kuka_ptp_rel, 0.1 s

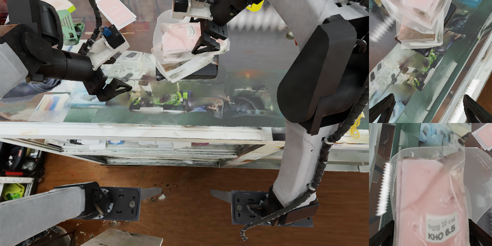R joints 16 128 120 -68 -33 -78, 445 -13 149, 5 58 -81, 99 9 12, 91. L joints 8 83 59 -45 33 59, 322 182 144, 37 -50 -78, -84 -55 -5, 92. Camera 55 1 565, 31 2 -95, 3 -100 -1

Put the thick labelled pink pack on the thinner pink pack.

R: PTP_REL {A1 0.21, A2 0.29, A3 -0.14, A4 0.48, A5 0.07, A6 -0.19}
R: GRIP(72.6)
L: GRIP(93.2)
